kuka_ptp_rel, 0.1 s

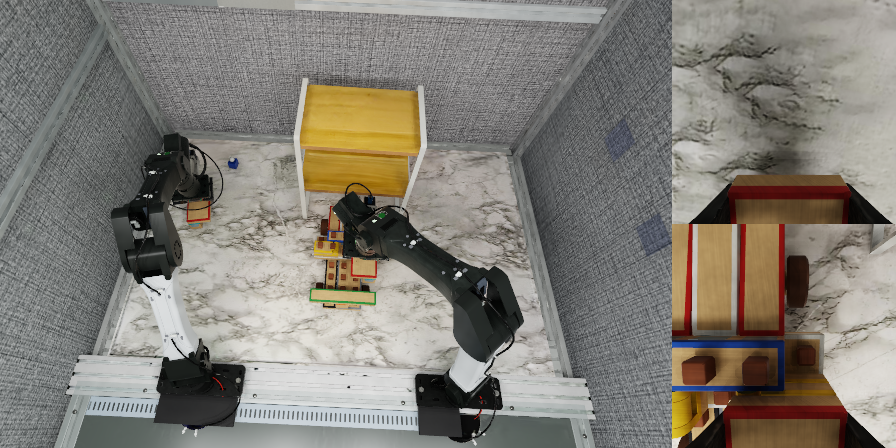R joints 41 103 83 -55 11 41, 314 -71 115, 30 0 -95, -1 -100 -1, 63. L joints 12 130 105 -51 0 1, 487 408 42, 25 4 -97, 19 -98 0, 63. Camera -91 0 981, 48 0 -88, 4 -100 2

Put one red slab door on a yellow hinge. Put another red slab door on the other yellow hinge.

R: PTP_REL {A1 -0.08, A2 -1.45, A3 0.95, A4 2.01, A5 0.78, A6 -0.16}
R: GRIP(21.9)
L: GRIP(22.7)
